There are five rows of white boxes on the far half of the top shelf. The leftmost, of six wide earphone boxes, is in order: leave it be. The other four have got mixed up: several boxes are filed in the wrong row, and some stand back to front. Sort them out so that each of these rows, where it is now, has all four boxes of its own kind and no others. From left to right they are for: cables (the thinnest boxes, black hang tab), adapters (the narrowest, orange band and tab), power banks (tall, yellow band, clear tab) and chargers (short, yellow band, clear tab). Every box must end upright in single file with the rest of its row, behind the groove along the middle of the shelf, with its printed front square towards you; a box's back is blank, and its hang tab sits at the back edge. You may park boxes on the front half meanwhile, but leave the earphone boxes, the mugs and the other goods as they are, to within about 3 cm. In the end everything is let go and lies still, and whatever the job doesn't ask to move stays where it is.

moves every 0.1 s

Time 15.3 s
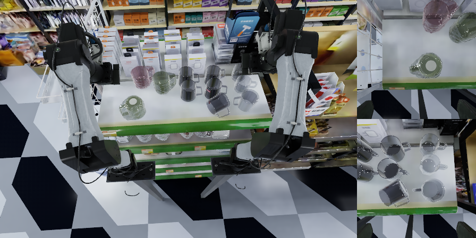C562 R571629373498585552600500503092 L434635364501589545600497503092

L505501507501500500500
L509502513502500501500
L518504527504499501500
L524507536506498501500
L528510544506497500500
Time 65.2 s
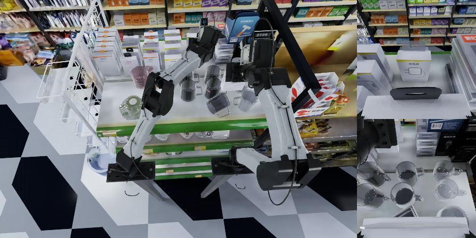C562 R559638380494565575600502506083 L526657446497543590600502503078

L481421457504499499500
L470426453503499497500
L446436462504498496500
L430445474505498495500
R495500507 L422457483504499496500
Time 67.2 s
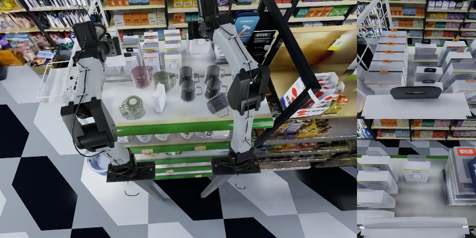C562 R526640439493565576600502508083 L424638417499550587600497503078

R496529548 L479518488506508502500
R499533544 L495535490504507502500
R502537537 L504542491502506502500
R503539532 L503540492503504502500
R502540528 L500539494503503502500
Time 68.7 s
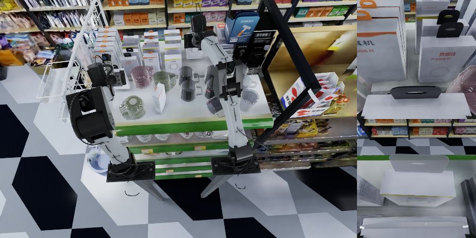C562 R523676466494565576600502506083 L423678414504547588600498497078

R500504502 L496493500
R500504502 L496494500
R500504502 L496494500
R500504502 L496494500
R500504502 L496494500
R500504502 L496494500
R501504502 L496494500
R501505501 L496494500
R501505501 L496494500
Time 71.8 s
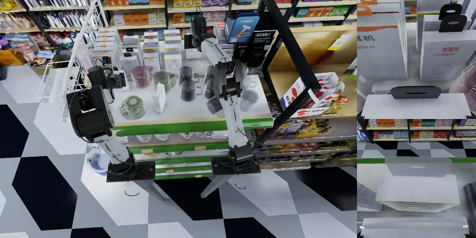C562 R523678468493563578600503506083 L422680414504545589600499496078

R501513495497501499514 L500504499499500500514
R501513495496501499510 L500503499499500500514
R501511495497500499507 L500503500499500500509
R501510495497500499500 L499503500
R501511495497500499500 L499503500
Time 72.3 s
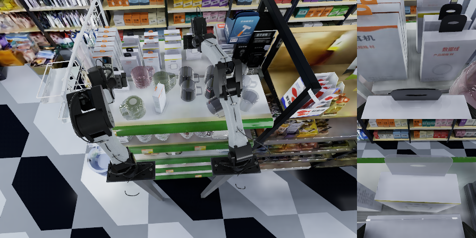C562 R523679468493563578600503506092 L422680413504545589600499496090

R501511495497500499500 L500503500
R501502495 L499495500
R501494495499501499500 L499486500
R500482495501501499500 L499474500
R499470496503501500500 L498455504504500501500
R498458496505500500500 L496437509508500503500
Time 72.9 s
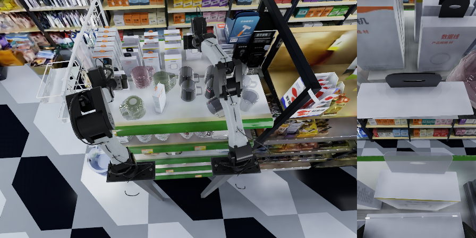C562 R524678468493564577600503506092 L423681411506552585600496496090

R498446497508500500500 L496430511509500503500
R496435495511501500500 L498430511508500503500
R496426493513501500500 L501430510507500502500
R491417487515501500500 L505428516504499503500
R484414482515501500500 L509425522501499503500
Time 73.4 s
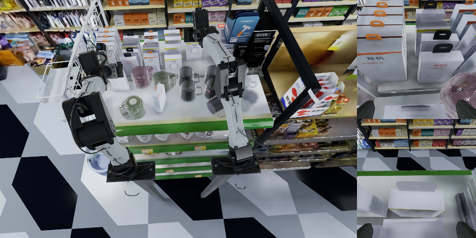C562 R524663468493555583600503506092 L422663414506554584600496496090

R468431468509500500500 L514434531496497503500
R455455457502500499500 L517451536491496503500
R450478449496500499500 L516478538486494503500
R451492448493502500500 L514493538483493502500
R457501450490503500500 L512498535483493502500
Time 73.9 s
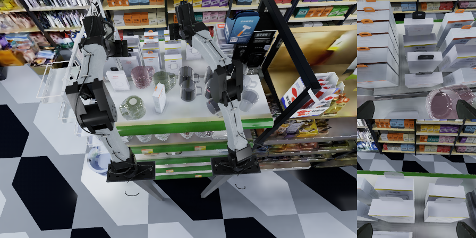C562 R506650455490554584599501511092 L430652424506570572600496496090

R462503452490504500500 L511497534486493503500
R472510463490505501500 L509507529487494503500
R480515474491505502500 L508517525488495502500
R490523485491505502500 L505528518489495502500
R495537490489505501500 L504533513490496502500
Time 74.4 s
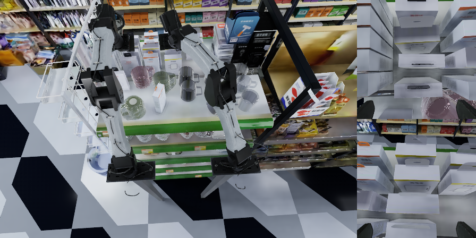C562 R495658441492568573600502510092 L434662434503586551600496501090

R496542492489504500500 L504527508492497502500
R496538493490502500500 L503519507495498501500
R496523493493501500500 L503507505
R497514493495501500500 L503499504
R497509494496501500500 L503495503
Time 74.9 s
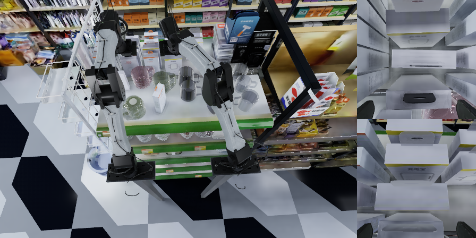C562 R495668441494573568600501508092 L434671435503590544600496502090

R497506495497501501500 L503495503
R497505495 L503495503
R498505495 L503495503
R498505496 L503495503
R498505496 L503495503
R498505496 L503495503
R499505496 L503495503
R498505496 L503495503
R498505495 L503495503
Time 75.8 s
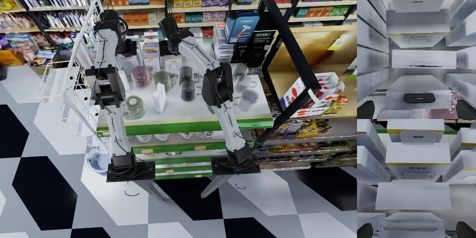C562 R495668441493574567600502508092 L434670435502589545600496502090

R498505495 L503495503
R499505496 L502497502
R499505496
R498505496 L499503500
R498505495 L500503500
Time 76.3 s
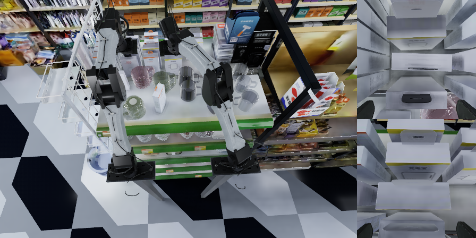C562 R495668441493574567600502508092 L435669436501589546600497503090

R498505495
R499505496
R499506496
R498505495
R498505495
R499505496
R499505496
R499505496
R498505495
R498505495 L500507499498500500500
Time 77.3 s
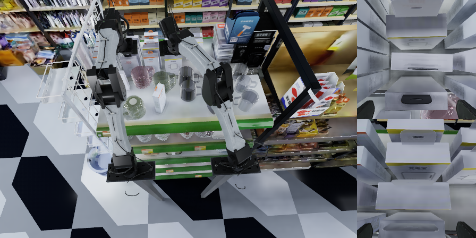C562 R495668440493574567600502508092 L435669436501589545600497503090

R499505496 L500515499495500500500
R499505496 L500520499495500500500
R499505496 L500522500496500500500
R499505496 L500520499
R499505496 L500524497
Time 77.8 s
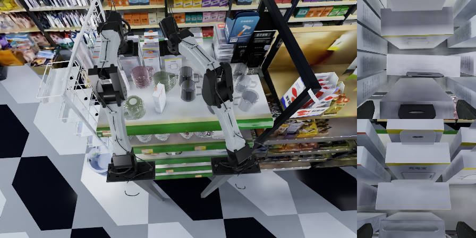C562 R495668440493574567600502508092 L435674437501590543600497503090

R499505496 L500527494497500500500
R499505496 L500523493
R499505496 L500512493
R499505496 L501501493
R499505496 L500493495
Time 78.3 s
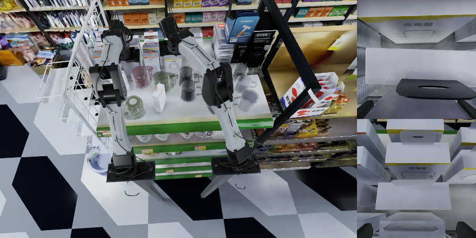C562 R495668440493574567600502508092 L435684436501592540600497504090

R499505496 L500493495
R499505496 L500493495
R499505496 L501493495
R499505496 L500493495
R499505496 L500493495
R499505496 L500492495
R499505496 L500493495
R499505496 L500493495
R499505496 L500493495
R499505496 L500493495
R499505496 L500493495
R498504496 L500493495
R498504497 L500493495
R498503498 L500493495
